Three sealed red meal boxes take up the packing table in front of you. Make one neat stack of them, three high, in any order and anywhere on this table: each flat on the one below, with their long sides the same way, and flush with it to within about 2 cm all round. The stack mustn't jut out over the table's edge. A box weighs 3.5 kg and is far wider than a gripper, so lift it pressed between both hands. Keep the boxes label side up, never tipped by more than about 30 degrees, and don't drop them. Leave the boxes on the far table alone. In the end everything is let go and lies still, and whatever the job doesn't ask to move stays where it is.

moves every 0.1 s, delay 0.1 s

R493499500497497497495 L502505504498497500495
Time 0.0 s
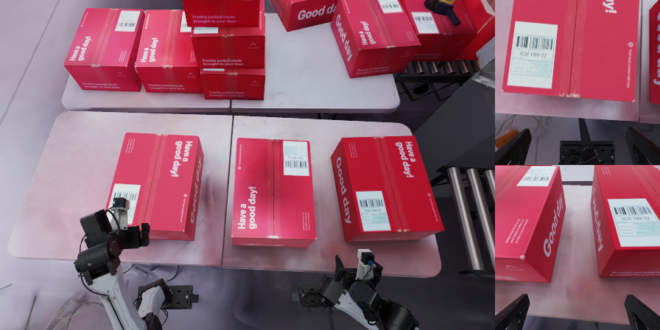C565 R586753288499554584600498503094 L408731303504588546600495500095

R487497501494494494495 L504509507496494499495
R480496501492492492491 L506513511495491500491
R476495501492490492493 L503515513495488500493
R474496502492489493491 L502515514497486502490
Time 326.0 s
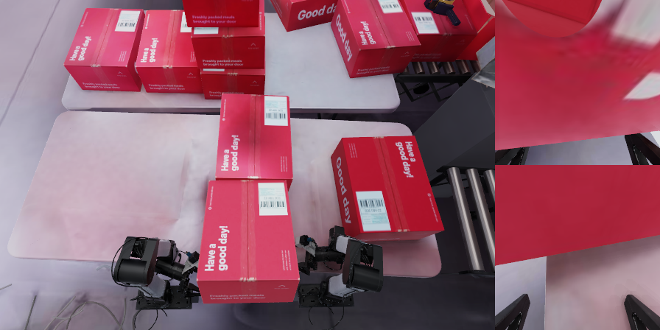C565 R542806294413549504521530593094 L462793269591519462480441422094

R496489510510507520500 L508458535474473485500
R497491508509505513500 L508458535474473485500
R499495504506503506500 L508458535474473485500
R500496503504502503500 L508458535474473485500
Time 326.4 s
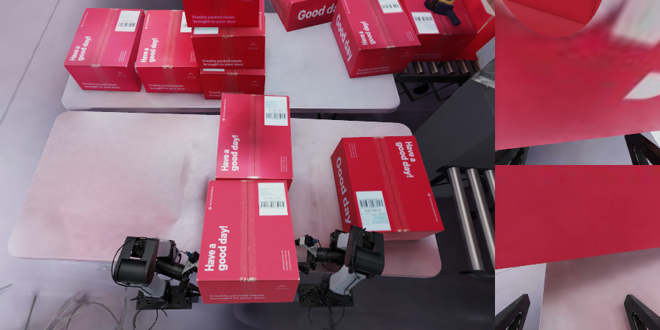C565 R542804296406534511520526594094 L462793269591519462480441422094

R500496502502502503500 L508458535474473485500
R499495501502502503500 L508458535474473485500
R499495501501502503500 L508458535474473485500
R499495501501502503500 L508458535474473485500
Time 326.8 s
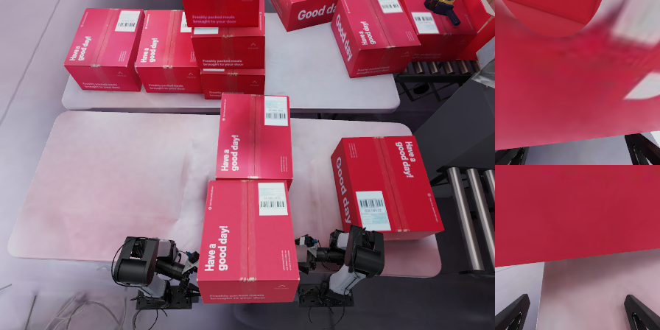C565 R542804296406534511520524595094 L462793269591519462480441422094

R499495501501502503500 L508458535474473485500
R500495501501503503500 L508458535474473485500
R500495501501503503500 L508458535474473485500
R499495500501502503500 L508458535474473485500
R499495500500502503500 L508458535474473485500
R499495500500502503500 L508458535474473485500
R499495500500502503500 L508458535474473485500
R499495500500502503500 L508458535474473485500
R499495500500502503500 L508458535474473485500
R499495500500503503500 L508458535474473485500
R499495500500503503500 L508458535474473485500
R499495500500502503500 L508458535474473485500
R499495500500502503500 L508458535474473485500
R499494499500502503500 L508458535474473485500
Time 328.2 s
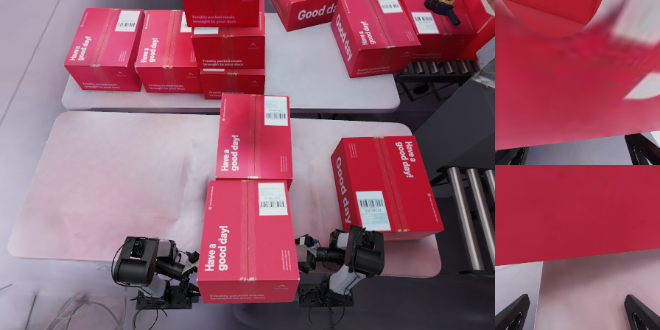C565 R542805297407534511520523595094 L462793269591519462480441422094

R499494500500503503500 L508458535474473485500
R499494499500502503500 L508458535474473485500
R499494499500502503500 L508458535474473485500
R499494499500502503500 L508458535474473485500
R497496500499503503500 L508458535474473485500
R494497501499503503500 L508458535474473485500
R491498502499503503500 L508458535474473485500
R490498502499503503500 L508458535474473485500
R490498502498503503500 L508458535474473485500
R490497503498504503500 L508458535474473485500
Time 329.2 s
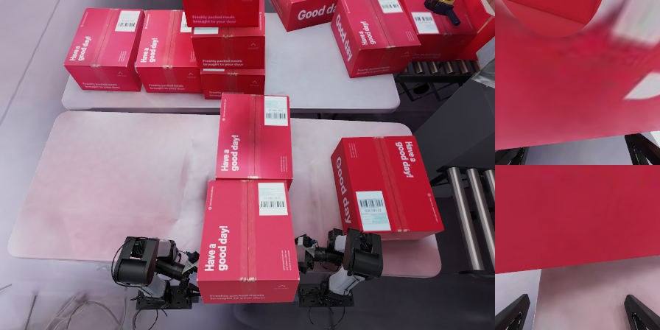C565 R540805297406533513521522595094 L462793269591519462480441422094

R490496502497503503500 L508458535474473485500
R490495502497503504500 L508458535474473485500
R490493503497502505500 L508458535474473485500
R490491502497502506500 L508458535474473485500
